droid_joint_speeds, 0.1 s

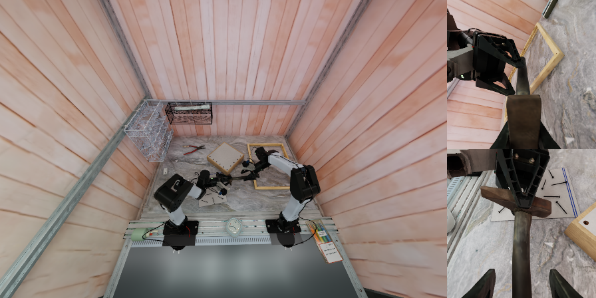R joints 16 103 73 -60 -52 -81, 272 -85 122, -23 76 -61, 97 18 -13, 54. L joints -32 99 24 64 44 72, 252 6 116, 22 -97 -14, -45 3 -89, 21. Camera -114 66 878, 63 -2 -77, -2 -100 1

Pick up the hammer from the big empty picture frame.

[0.00, 0.00, 0.00, 0.00, 0.00, 0.01, 0.41, 0.02, 0.02, 0.03, -0.02, 0.06, -1.98, 1.00]
